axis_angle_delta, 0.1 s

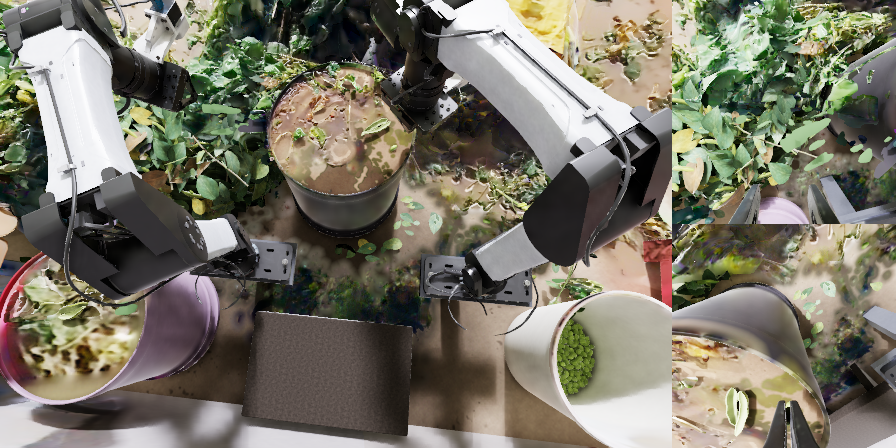R 232 -70 357, -1 0 -100, -73 -69 1, 5. L 248 318 389, 35 -10 -93, -27 -96 0, 36. Camera -83 -1 923, 23 7 -97, 9 -99 -5

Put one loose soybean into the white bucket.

right position: 0.7 -3.1 0.6; rotation: 0.32 -0.79 -0.53 1.8; gripper: 0.3
left position: 0.0 0.0 0.0; rotation: 0.97 -0.14 0.21 0.1; gripper: 3.6
